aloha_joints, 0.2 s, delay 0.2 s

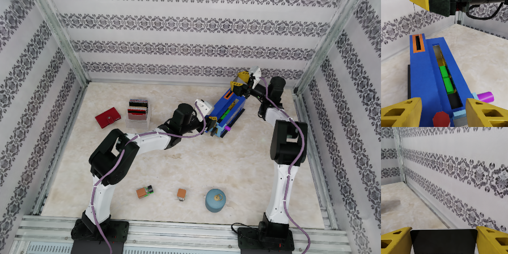R joints -4 138 99 40 -60 1, 609 -199 203, 56 83 1, 83 -56 2, 53. L joints -39 121 77 25 11 4, 449 -92 149, 61 -72 -32, -76 -65 0, 37. Camera -121 -27 954, 53 2 -85, 5 -100 1
[-0.680, 2.103, 1.344, 0.441, 0.192, 0.062, 0.40, -0.067, 2.401, 1.730, 0.701, -1.043, 0.012, 0.57]

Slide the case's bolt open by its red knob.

[-0.681, 2.152, 1.349, 0.453, 0.184, 0.056, 0.38, -0.057, 2.421, 1.727, 0.710, -1.024, 0.025, 0.49]
